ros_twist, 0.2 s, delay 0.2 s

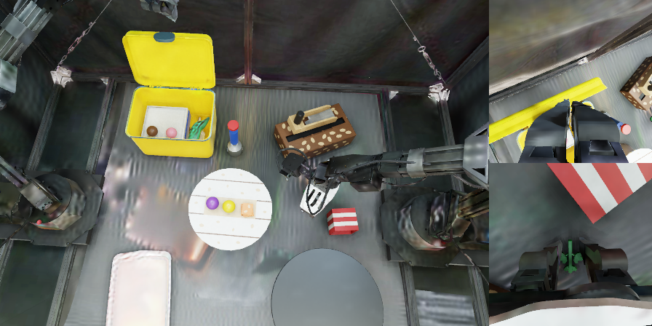R 64 -206 13, 0 0 -100, -83 56 0, 21. L 369 167 329, 29 -33 -90, -39 -90 20, 0. Camera -189 -24 871, 37 2 -93, 6 -100 0

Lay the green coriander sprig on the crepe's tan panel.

right_twist: {linear: {x: 0.000, y: 0.000, z: 0.000}, angular: {x: 0.00, y: 0.00, z: 0.00}}
right_gripper: {position: 0.022}
left_twist: {linear: {x: 0.048, y: 0.032, z: 0.000}, angular: {x: 0.27, y: 0.04, z: 0.29}}
left_gripper: {position: 0.000}
